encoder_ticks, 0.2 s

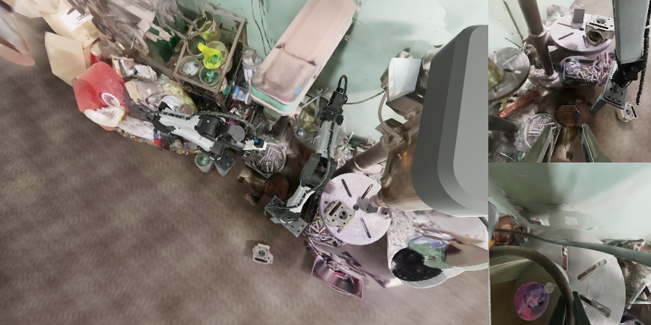R joints 21 116 99 -35 5 -1, 508 -62 618, 61 14 -78, 31 -95 7, 7. L joints -69 32 46 -46 -4 -3, 93 34 708, 37 -76 -54, -90 -44 0, 30. Camera -171 -114 1680, 19 17 -97, 67 -74 0
2284,3364,3176,1652,2101,2040,7,1265,2411,2567,1521,2002,2016,30

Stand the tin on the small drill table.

2285,3367,3167,1679,2069,2040,0,1265,2411,2567,1521,2002,2016,30
